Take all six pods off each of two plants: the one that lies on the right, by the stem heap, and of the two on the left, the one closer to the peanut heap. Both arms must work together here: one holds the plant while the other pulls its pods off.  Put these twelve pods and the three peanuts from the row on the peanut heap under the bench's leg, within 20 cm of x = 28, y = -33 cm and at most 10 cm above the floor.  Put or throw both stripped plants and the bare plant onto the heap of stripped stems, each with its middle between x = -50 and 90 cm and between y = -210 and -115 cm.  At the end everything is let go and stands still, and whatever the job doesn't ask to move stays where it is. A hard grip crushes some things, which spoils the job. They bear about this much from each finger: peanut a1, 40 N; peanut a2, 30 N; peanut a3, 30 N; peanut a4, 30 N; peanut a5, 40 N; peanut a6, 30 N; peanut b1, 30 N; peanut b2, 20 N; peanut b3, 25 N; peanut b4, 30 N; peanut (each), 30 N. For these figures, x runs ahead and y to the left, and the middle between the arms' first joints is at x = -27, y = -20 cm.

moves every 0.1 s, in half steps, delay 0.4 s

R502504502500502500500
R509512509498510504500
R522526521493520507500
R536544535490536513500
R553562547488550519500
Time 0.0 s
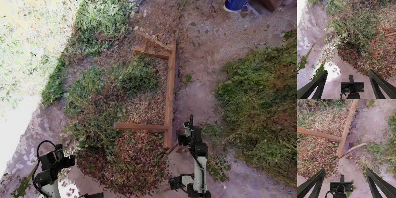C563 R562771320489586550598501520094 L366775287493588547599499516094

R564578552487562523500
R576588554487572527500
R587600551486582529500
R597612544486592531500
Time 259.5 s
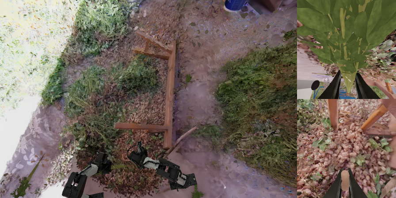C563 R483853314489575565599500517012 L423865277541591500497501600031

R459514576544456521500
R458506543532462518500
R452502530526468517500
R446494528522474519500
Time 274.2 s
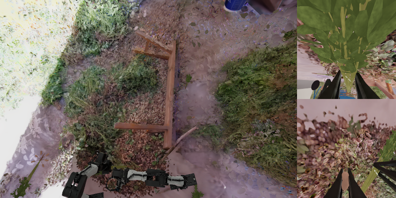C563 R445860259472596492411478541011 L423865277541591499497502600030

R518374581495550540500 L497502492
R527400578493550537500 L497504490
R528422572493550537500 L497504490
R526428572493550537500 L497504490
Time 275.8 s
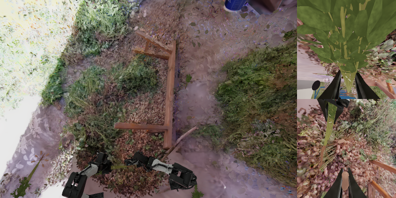C563 R469839293440577521489466593011 L423865277541591500498501600030

R524506586504552547500
R526504588504552547500
R528500588506552549500
R528496588508552549500
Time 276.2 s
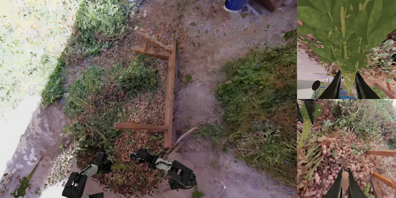C563 R474842304436568536518468593011 L423865277541591500498501600030

R532492586508554547500
R534490587510554548500
R536484587510554548500
R538484587508554547500
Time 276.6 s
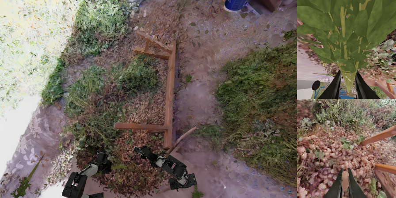C563 R479850313438562548541474587011 L423865277541591500498501600030

R536476587511552546500
R529466590513552546500
R516470585513542540500
R509476576514534534500
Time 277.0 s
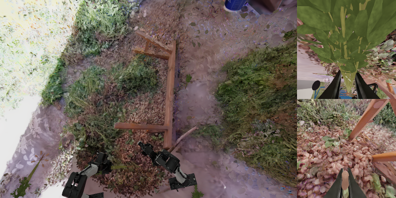C563 R485859324445555563567484572011 L423865277540591499498501600030

R505476555513522526500
R503482545514514520500
R499482538514510518500
R495484538514508516500
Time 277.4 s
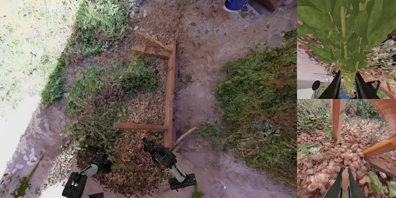C563 R489862334454550573583495556011 L423865277540591499498501600030

R496482534512506514500
R498476532515506512500
R498474532515506512500
R498478530513506512500
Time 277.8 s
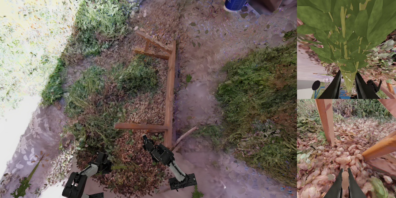C563 R489866338456548576586499551011 L423865277541591499498501600030

R499480528513504512500
R501484526511504509500
R506482521509504509500
R506482517509504507500
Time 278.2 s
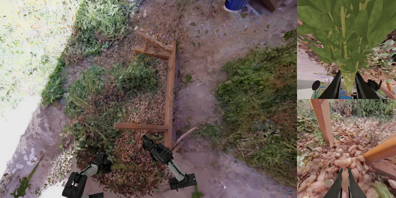C563 R487868340456547577586499550011 L423865277541591500498501600030

R506482515507504507500
R506482513507504507500
R506482513507504507500
R506482513507504507500
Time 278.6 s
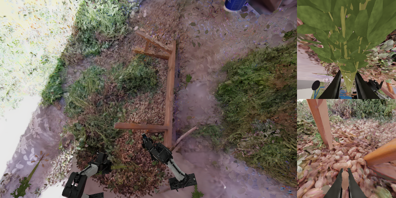C563 R487868342456545578587500550011 L423865277541591500498501600030

R506482513507504507500
R505482511507502505500
R499484506507500505500
R498490502
R500496500
hold
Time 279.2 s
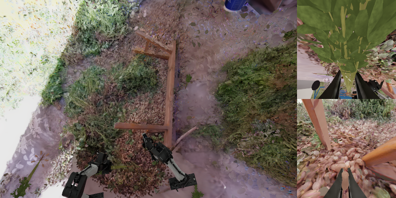C563 R487867343456543579587500549011 L423865277541591500498501600030

R502504496
R502504496
R502506496
R502506496
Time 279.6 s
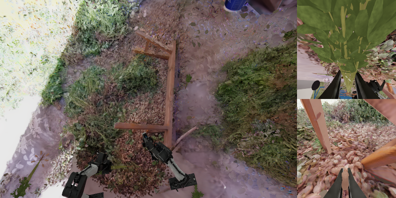C563 R487865344455540580587501548011 L423865277541591500498501600030

R502506496
R502504496
R502504496
hold
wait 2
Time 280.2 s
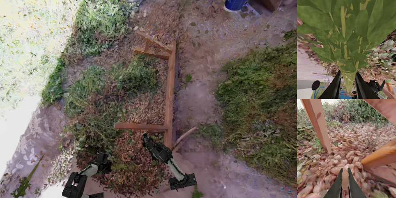C563 R487866344455540580587501549011 L423865277541591500498501600030

hold
R498500500498500500522
R498498500498500500522
R500492496498500500512
R503486490
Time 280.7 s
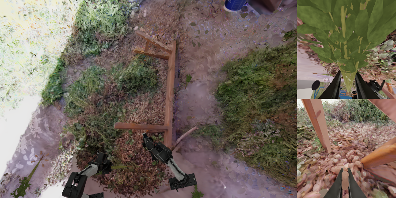C563 R487866344455540580587501549011 L423865277541591500498501600030

R509464479
R509438473
R498414469500500502500
R486404470500500502500
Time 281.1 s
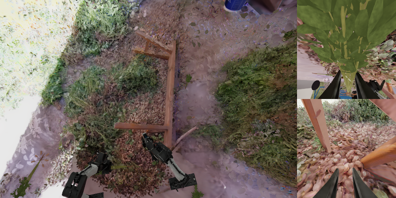C563 R488866344455541580587500549032 L423865277541591500498502600030

R463416459490498497500
R456436450479498489500
R452454444472498484500
R454464444468498482500
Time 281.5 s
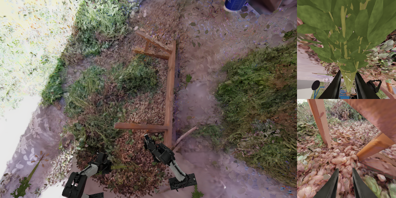C563 R491861339456544579587499549032 L423865277541591500498502600030

R454466444466500480500
R455468440464500478500
R455468436464502478500
R458468434463502475500
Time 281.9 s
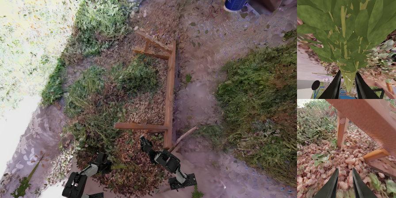C563 R483851331454550573585499553032 L423865277541591500498502600030

R462470433463502475500
R464470431463502475500
R467472427463500475500
R465480421461498473500
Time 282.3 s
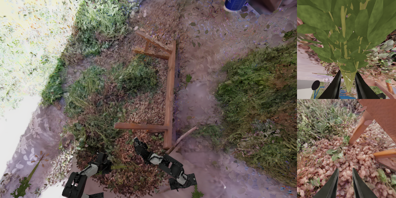C563 R473847323457565563582500557032 L423865277541591500498502600030

R466496417459498471500
R468516412455496468500
R475526408454496466500
R481524411456496466500
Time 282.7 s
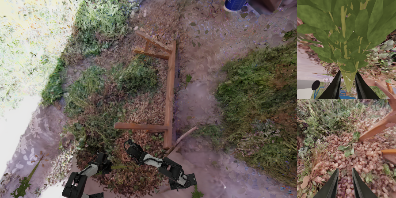C563 R464841315462576552581500559032 L423865277541591500498502600030

R493514429465500474500
R498510435469500476500
R503510442470500478500
R495508445474500481500
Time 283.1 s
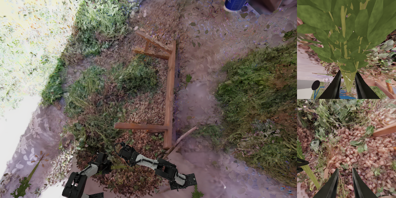C563 R454841306469587538579502562032 L423865277541591500498502600030

R496506447476500481500
R504504452480500483500
R505502458482502486500
R509500463484502486500
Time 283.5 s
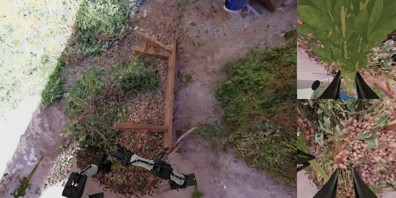C563 R449843299475593527578503563032 L423865277541591500498502600030

R504500464484502486500
R503500462483500488500
R503500460483500488500
R506500465485500488500
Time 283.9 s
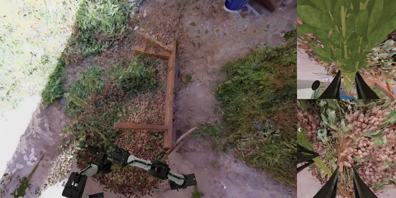C563 R447844296478595521577504564032 L423865277541591500498502600030

R510498469487502488500
R513496473489502489500
R515496476491502491500
R513494477493502493500
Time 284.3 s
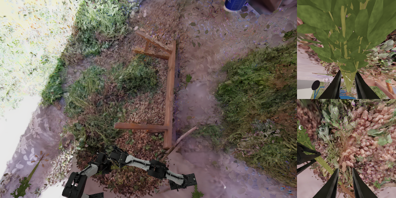C563 R445845294480596517577504564032 L423865277541591500498502600030

R513494477493502493500
R513494479493502493500
R510494485495502495500
R507496493
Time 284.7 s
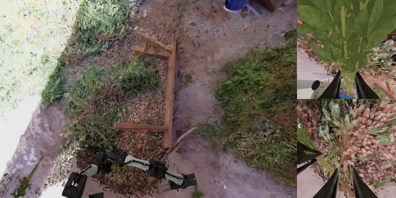C563 R445845293482597516577504564032 L423865277541591500498502600030

R506500499
hold
hold
hold
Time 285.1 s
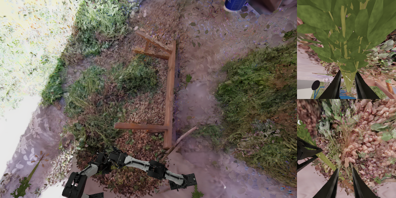C563 R446845290484598513577504564032 L423865277541591500498502600030

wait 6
R500512500500504500500
R502526500500508498500
R502548500500510498495
R504568502500510496495
R504566500500506496500
R504562502
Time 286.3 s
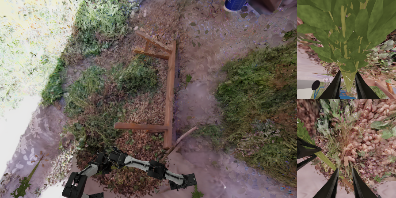C563 R446845290485598512578504563032 L423865277541591500498502600030

R502548504
R499540506
R502540504
R506538503
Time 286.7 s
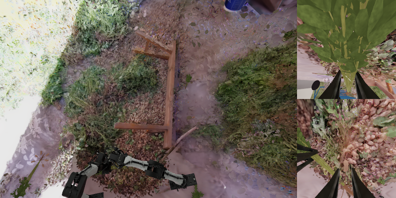C563 R446851290486598512580504560027 L423865277541591500498502600030

R508536503
R510532503
R510528503
R510528501500502496495
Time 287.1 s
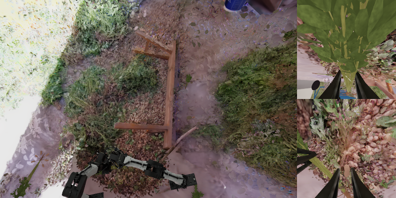C563 R445853290485598512580505560027 L423865277541591500498502600030

R510528501500502496495
R510528499500502496494
R508524501500502496494
R504514500500502498494
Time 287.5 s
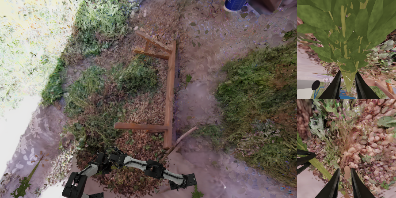C563 R445854291485598512580505560027 L423865277541591500498502600030

R500502504502500500494
R500496504502500500494
R500496502502500500495
R500496502
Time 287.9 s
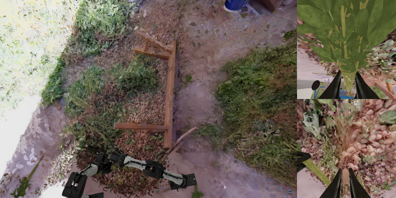C563 R446857290487598512580504559017 L423865277541591500498502600030

R500496502
R500496502
hold
R497496506
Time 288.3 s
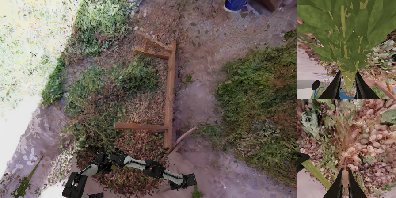C563 R446858290487598512580503559011 L423865277541591500498502600030

R495498511
R490498517
R483500520
R481500524
R481500526
R483498524 L504498498
R485498526 L506498499
R482500528 L506498499
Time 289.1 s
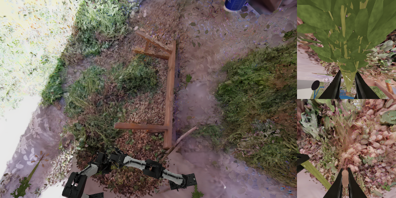C563 R446858291487598512581503559011 L423865277540591500497502600030

R485498524 L504498498
R490498517 L504498498
R495496509 L504498498
R497496506 L504498498
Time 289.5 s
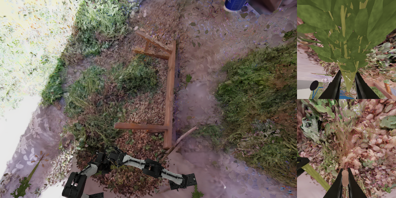C563 R444859293487598512581503558011 L422865277540592500496502600030

R497496508
R497496508
R501498506
R506500503
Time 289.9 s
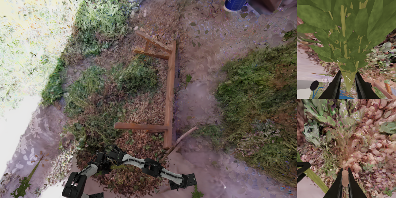C563 R442859295486598513581504558011 L422865277540592500496502600030

R506502499
hold
hold
hold
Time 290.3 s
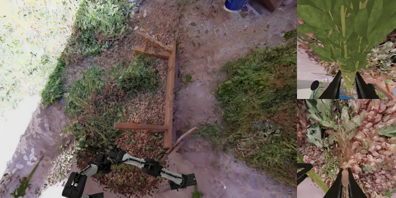C563 R441858296485598513581504559011 L423865277540592500496502600030

hold
hold
R507492509507502505500
R518486518515502510500
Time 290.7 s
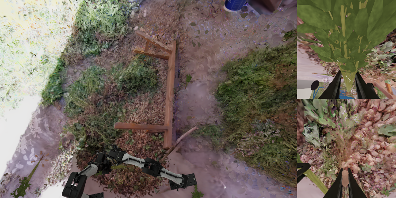C563 R442859296486598513580503559011 L423865277540592500496502600030

R534476534528506518500
R534442552543506531500
R515408574555508545500
R501396589562508554500
R501404593564508556500
R511418592562508552500
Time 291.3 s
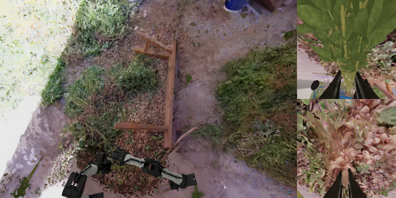C563 R451865296492598516581497559011 L423865277540591499497502600030

R519426591560508550500
R519422593562508552500
R519418593560506552500
R519416593560506552500
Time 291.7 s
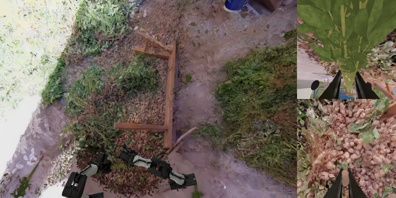C563 R460859304479590538583496556011 L423865277540591499497502600030

R519418593558506551500
R523420589556506549500
R524426587551504546500
R528438582547502542500
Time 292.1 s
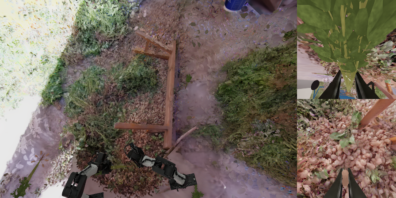C563 R470860314470577556585494553011 L423865277541591500497502600030

R535460575540502535500
R537478563533498528500
R515470540525494525500
R494472534521492523500
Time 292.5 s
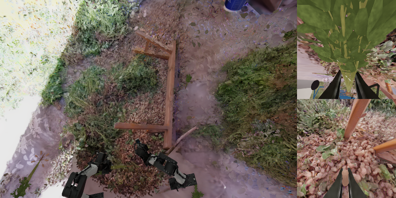C563 R479857326463560571587496549011 L423865277541591500497502600030

R480478528517490522500
R479484522516490518500
R475486523514492518500
R471476527514494518500
